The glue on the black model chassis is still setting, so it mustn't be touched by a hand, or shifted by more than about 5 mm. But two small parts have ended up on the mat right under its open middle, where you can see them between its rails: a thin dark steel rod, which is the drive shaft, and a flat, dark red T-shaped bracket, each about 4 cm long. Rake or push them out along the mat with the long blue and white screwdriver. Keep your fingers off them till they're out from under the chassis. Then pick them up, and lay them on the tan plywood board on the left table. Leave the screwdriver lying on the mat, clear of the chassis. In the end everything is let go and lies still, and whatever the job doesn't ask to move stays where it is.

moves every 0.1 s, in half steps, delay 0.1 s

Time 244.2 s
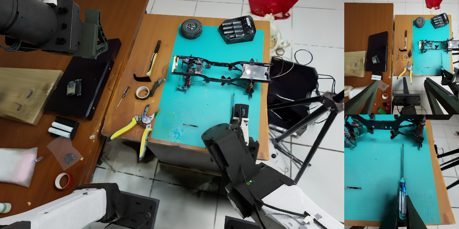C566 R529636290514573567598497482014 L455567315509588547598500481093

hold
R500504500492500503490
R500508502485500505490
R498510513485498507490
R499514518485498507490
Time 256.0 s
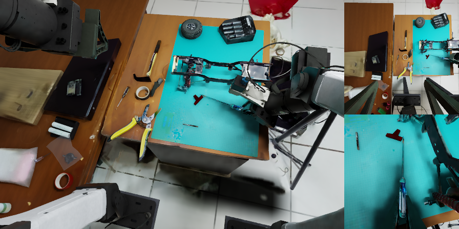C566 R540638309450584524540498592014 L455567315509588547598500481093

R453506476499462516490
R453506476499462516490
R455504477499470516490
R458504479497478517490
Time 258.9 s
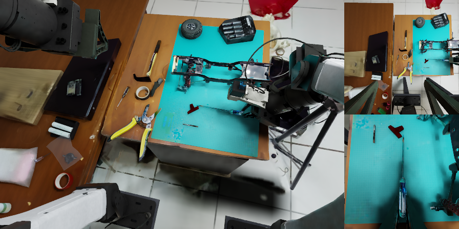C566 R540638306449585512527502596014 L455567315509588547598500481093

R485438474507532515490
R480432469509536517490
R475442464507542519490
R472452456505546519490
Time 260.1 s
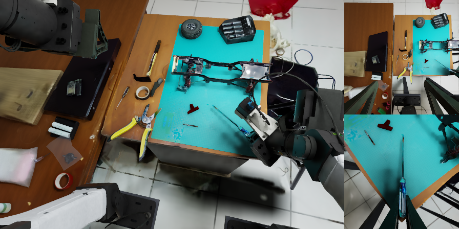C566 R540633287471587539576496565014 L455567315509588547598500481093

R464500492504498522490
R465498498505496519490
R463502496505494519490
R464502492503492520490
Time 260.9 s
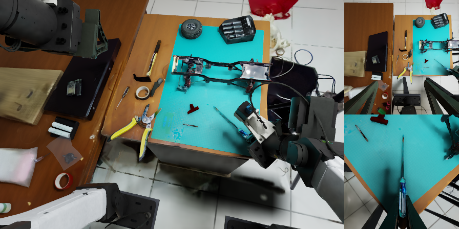C566 R540637288472587541577495564014 L455567315509588547598500481093

R465508484500492520490
R464506482498494521490
R466504480497494519490
R466504480497494519490
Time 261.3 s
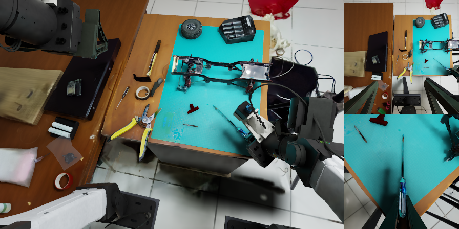C566 R540637288471586542577494564014 L455567315509588547598500481093

R466504480497494519490
R466504480497492519490
R468502481497492517490
R473498486499492514490
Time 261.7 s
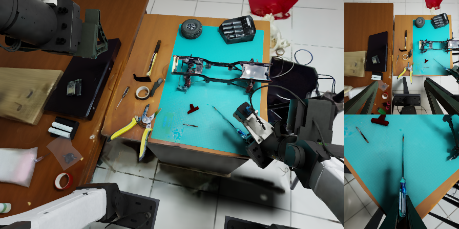C566 R539638288470586542577496563014 L455567315509588547598500481093

R474498490499492514490
R478498492498494513490
R483498495500496510490
R487498496499496508490
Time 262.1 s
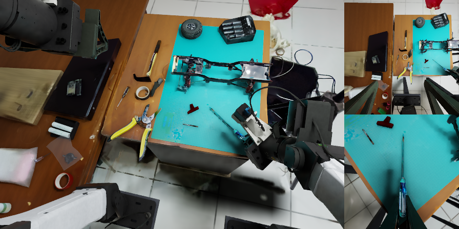C566 R537638287466584541576499565014 L455567315509588547598500481093

R491500497499496506490
R493500497
hold
hold
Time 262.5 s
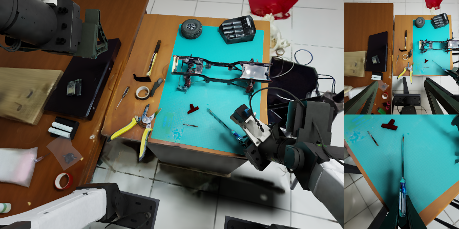C566 R536638286463584541575501566014 L455567315509588547598500481093

hold
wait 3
R502502502
R502504502
R502504502500502498524
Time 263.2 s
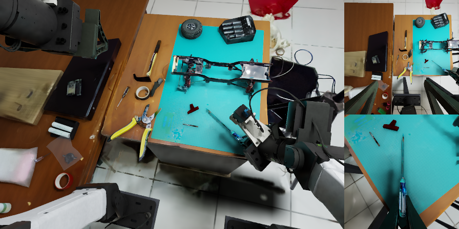C566 R536638286462583540575502566014 L455567315509588547598500481093

R502506500500502498524
R502502502500502498517
R511502506501504494500
R511502506501504494500
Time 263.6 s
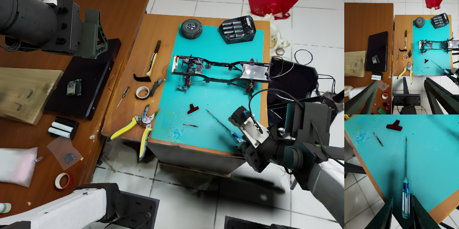C566 R534638285460583539574504567036 L455567315509588547598500481093

R511502506501504494500
R511502506501504494500
R511502506501504494500
R509502505501504496500
R509502505
R509502503
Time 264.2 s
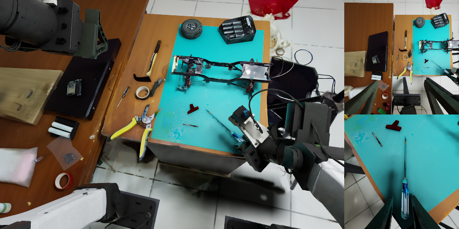C566 R535638286460583540574503567036 L455567315509588547598500481093

R506502501
R506500501
R506500501
R506500501
R506500501
R506500501
R506500501
R506500501
R506500501
R506500501
R506486501 L520522498500512500460
R506474501 L540542497498522500460
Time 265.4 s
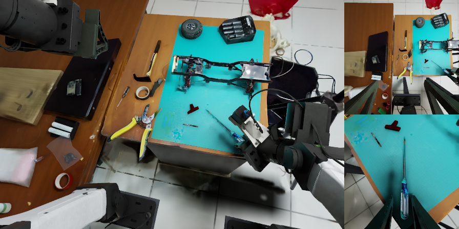C566 R535638286461583540574503567036 L455568316509588547598500480072

R507452505 L553560491496532501471
R504432513 L559560488498536500489
R505406526512500500500 L560558485500538500495
R505382538518498501500 L564558485500538500500
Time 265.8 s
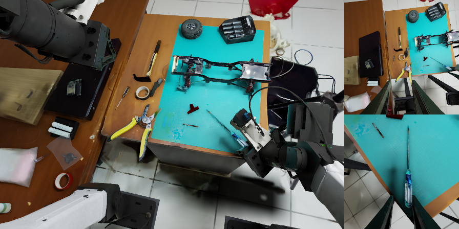C566 R536635280464588532576507565036 L464579315515589543594501465043

R519376539523498502500 L564560485498538500500
R535382536523496504500 L562560485498538498500
R552396529523494504500 L560560485498538498500
R559402526525490504500 L562560485498540498500
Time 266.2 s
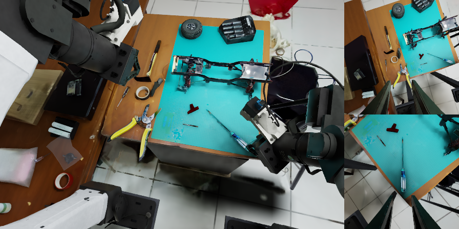C566 R542622281466589532579508561036 L473590314522590538585501448043

R561410524525486504500 L564560485498540498500
R563414523527484503500 L562562485498540498500
R539430528527484503500 L562566485496540501500
R516444532529484501500 L562570485494540501500
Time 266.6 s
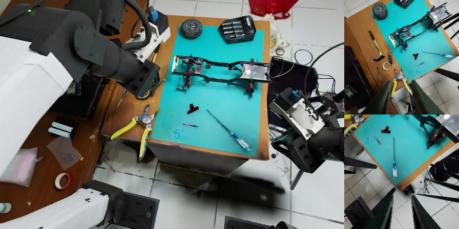C566 R552616280466588532579509561036 L482597313529589535575502434043

R497454529525486504500 L562572485492540501500
R496456525523492504500 L562572483492538501500
R496456525521494504500 L560574483494540499500
R498458525519496505500 L560574483494540499500
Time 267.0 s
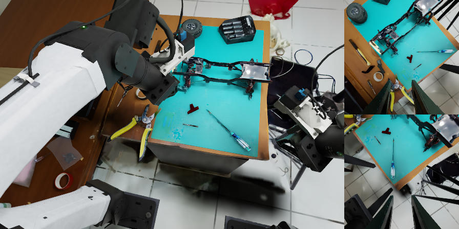C566 R553614281465587534576506564036 L493609313534590527559502419043

R496464521517496505500 L540552483494530499500
R494476513513496504500 L534548486494522499500
R495484507509498503500 L531546492496518499500
R498490502 L533552492494516499500
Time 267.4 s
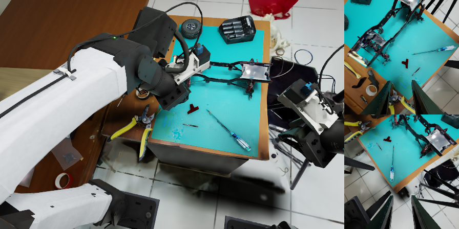C566 R553610284462584539575503566036 L498617313537590523549502413043

R500494502 L520542486492512501500
L514536489494508499500
L513532494496506499500
L513536494496506499500
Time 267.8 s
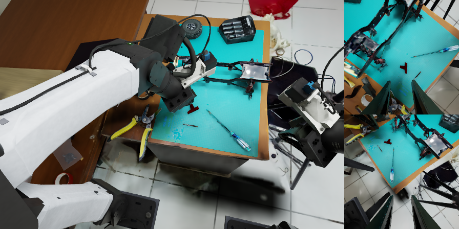C566 R553609284462583540575502566036 L501621313537590521546501411043

L513534492494506499500
L511530492494504499500
L511528492494504499500
L510528490494504499500
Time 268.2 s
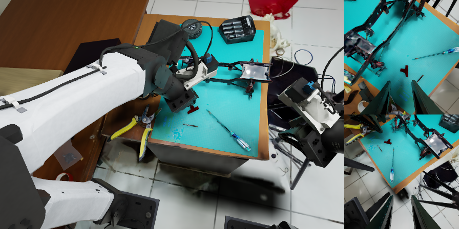C566 R553609284462583540575502566036 L502625314537590520545501411043

L508528490496504499500
L506522489496504499500
L506518489494504499500
L506514489494502499500
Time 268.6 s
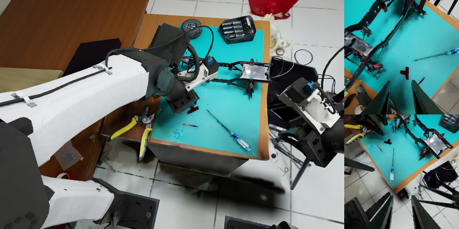C566 R553609284462583540575502566036 L502627314538590520545501411043

L506512489494504499500
L506510491
L506510491
L505508491
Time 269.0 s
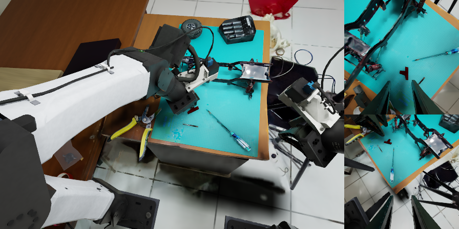C566 R553609284462583540575502566036 L503628314538591519545500411043

L503504493
L501502496
L499502496
L500502498
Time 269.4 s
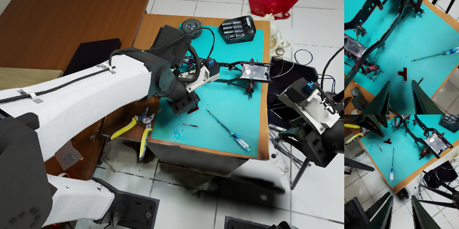C566 R553610284462583540575502566036 L503628313539591518544499410043

L498504498
L498502498
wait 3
L504516499
L506532499
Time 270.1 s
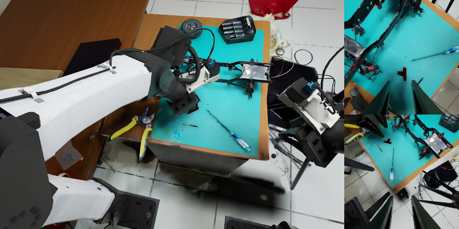C566 R553610284462583540575502566036 L503629313539591517543499410043

L506532499
L504530499500500502500
L505524503
L505524503
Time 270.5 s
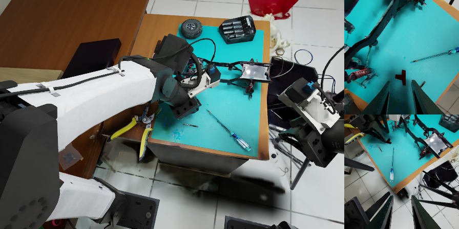C566 R553610284462583540575502566036 L504634312539591517542499409043

L500524502
L501520504
L499516504
L499516504
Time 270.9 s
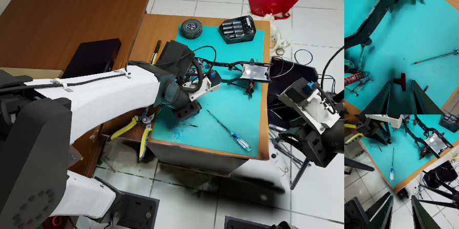C566 R553610284462583540575502566036 L505638312539591516541499409043

L499516504
L499518504
L499512504
L496512501
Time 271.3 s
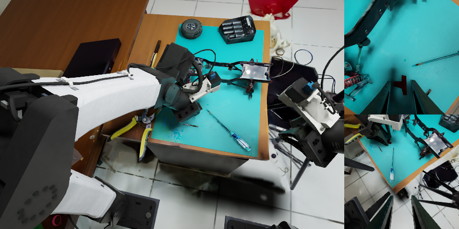C566 R553610284462583540575502566036 L505639313540590518541500409043

L496512499
L496512499
L496512499
L496512499
L494512499
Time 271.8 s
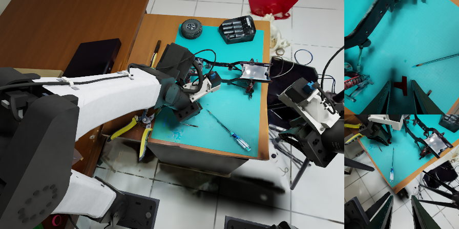C566 R553610284462583540575502566036 L505639313540590518541500409043

L493512497
L493512497
L493512497
L493512497
L493512497
L493512497
L493506497496498503487
L493502497496498503487
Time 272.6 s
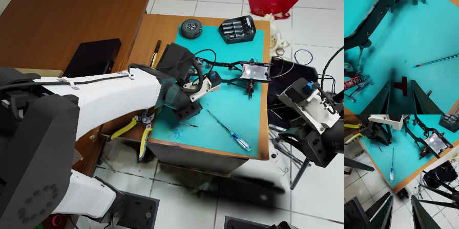C566 R553610284462583540575502566036 L506639313540590518542500409037

L493502497497498505482
L493502497498498502488
L494500499498498502494
L493502497498498502495
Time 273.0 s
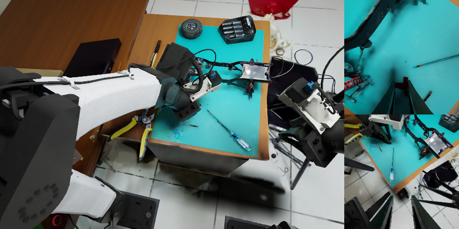C566 R553610284462583540575502566036 L506639313540590518542500409025

L493502497498498502495
L493502495496498503505
L493502497
L494500499
L496500499
L496500499
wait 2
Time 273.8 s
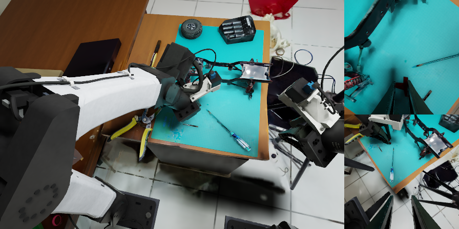C566 R553610284462583540575502566036 L505639313539590518542499409025

hold
hold
L500486500
L500472500
L497454505
